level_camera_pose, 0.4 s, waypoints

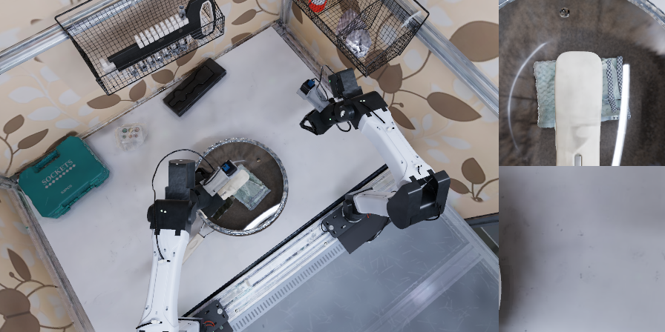R 178 868 406, -47 86 21, 70 21 69, 42. L -76 820 183, 44 82 37, 66 -1 -75, 80. Camera 1041, 0 96 29, 100 0 0
R544717351453586521570521569042 L481705296544582537566499425080

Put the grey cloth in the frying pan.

R545717351453586521570521569043 L480707293543584533566496425080
